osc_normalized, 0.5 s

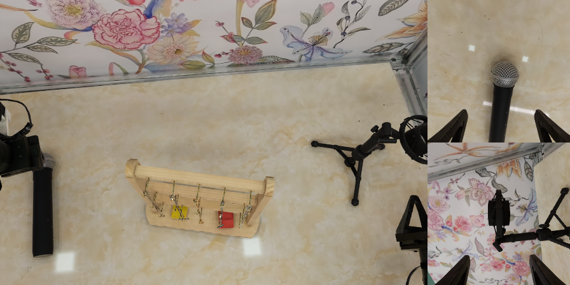R 343 -396 170, 99 -16 3, 6 21 -97, 66. L 503 379 108, 21 5 -98, 20 -98 -1, 80. Camera 233 -2 766, 39 -3 -92, -9 -100 -1

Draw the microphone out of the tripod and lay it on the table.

done
